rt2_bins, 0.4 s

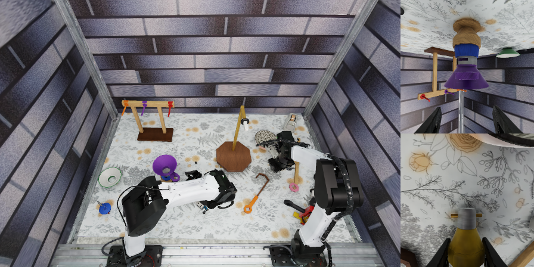R 371 -309 24, 25 -5 -97, 34 -93 14, 39. L 238 135 160, 62 61 -49, -70 71 0, 60. Camera -120 59 893, 63 0 -78, 0 -100 0

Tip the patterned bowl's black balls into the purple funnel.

0 127 128 128 128 128 128 106 128 128 128 128 128 128 88
